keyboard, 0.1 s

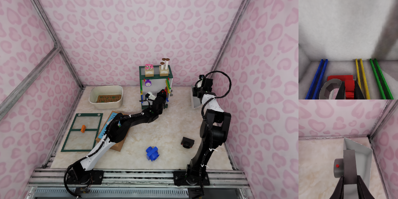R 364 707 685, 13 60 79, 99 -8 -11, 21. L 105 719 683, 23 1 97, 1 -100 1, 14. Camera 880, 0 77 64, 100 0 0

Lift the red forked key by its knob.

R> d4 r1 k1 x21 L> x1
